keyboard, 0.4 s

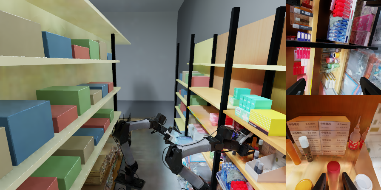R 631 494 798, 98 18 -5, -5 -1 -100, 29. L 253 559 1047, 86 43 -28, -48 87 -14, 92. Camera 574, 0 21 98, 100 0 0

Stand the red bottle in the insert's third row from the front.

R> d6 f1 x1 L> x1
